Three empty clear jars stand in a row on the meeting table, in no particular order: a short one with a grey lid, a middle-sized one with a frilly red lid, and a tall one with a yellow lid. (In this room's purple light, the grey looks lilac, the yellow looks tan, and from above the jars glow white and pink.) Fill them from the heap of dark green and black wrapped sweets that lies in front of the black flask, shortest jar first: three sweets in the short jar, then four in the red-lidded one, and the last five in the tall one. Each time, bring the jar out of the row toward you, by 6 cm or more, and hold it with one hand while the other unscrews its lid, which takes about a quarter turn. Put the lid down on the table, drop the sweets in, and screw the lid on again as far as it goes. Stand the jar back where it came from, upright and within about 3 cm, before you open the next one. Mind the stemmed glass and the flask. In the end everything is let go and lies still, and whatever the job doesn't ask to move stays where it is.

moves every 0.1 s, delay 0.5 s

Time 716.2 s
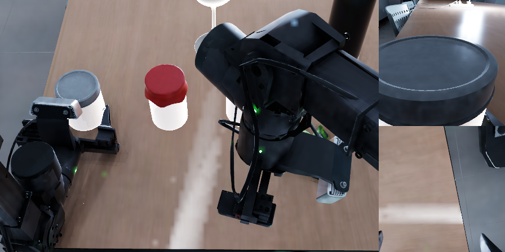C554 R512643328493600502472500404086 L445670386515506599599500485086

L497492472501502500500
L500490463501503500500
L505489462501504500500
L522487471503507500500
L536487481504510499500
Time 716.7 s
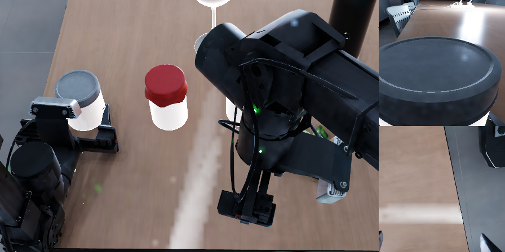C554 R512643328493600502472500404086 L445670385515506599599500485086

L555489489504513499500
L565490493504514499500
L559491495504513499500
L545496496502509500500
L527498498501505500500
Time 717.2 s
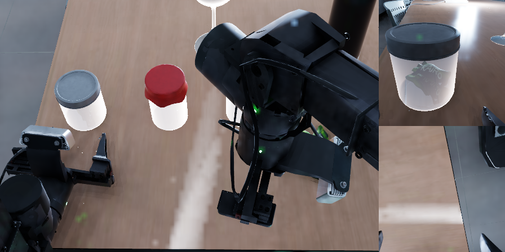C554 R512643328493600502472500404086 L452669369524508597597499476086

L518498499502504500500
L508499500
L503498500
L502496500
L502496500
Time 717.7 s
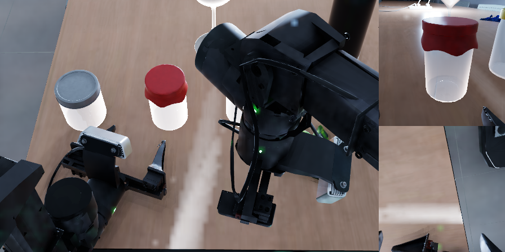C554 R512643328493600502472500404086 L474666366540504592592499460086

L502495500
L502495499
L502496499
L501497500
hold
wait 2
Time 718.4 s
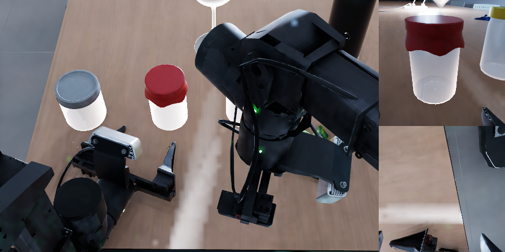C554 R512643328493600502472500404086 L476666366541504591591500459086

L506500513
L511500526
L514505533
L514508533497499501500
L512508527497499501500
L509507521497499501500
L505507513497499501500
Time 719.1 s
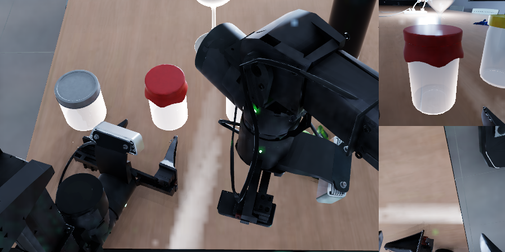C554 R512643328493600502472500404086 L478664371541500591591500459086

L502506508
L501505504
L500505502
L499504501498500500460
L499504500498500500460
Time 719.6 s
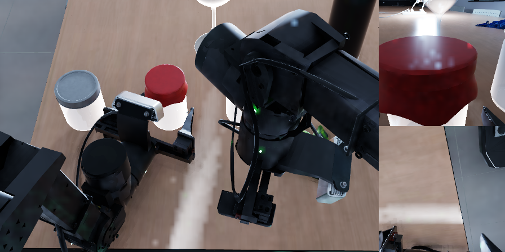C554 R512643328493600502472500404086 L484665383541502591591500459086

L499504500499499500460
L500504500499500500460
L499503500499499500460
L499503500499500500460
L499501500
